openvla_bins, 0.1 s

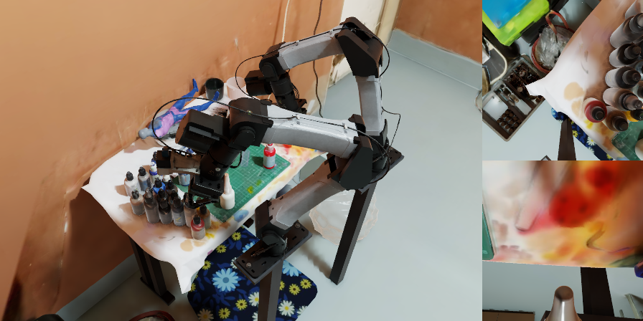R 167 -84 1357, 33 79 52, 55 -61 57, 22. L -104 73 993, -46 61 65, -1 -73 68, 59. Camera 1018, 0 -67 -74

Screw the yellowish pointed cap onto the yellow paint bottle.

130 135 118 144 119 125 24 128 128 128 128 128 128 165
